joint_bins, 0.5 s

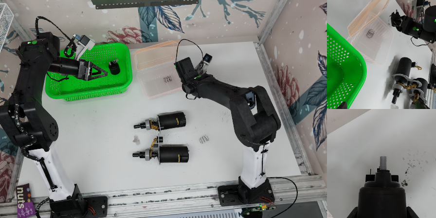R joints 25 117 79 -16 38 50, 492 -196 77, 66 -36 -65, -57 -81 -13, 50. L joints 4 125 121 -79 56 37, 453 198 211, 11 -83 -55, -63 -49 60, 76. Camera -43 -7 847, 45 -3 -89, -8 -100 -1

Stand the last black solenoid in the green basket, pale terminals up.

142 121 115 145 133 115 20 119 114 113 130 127 110 208
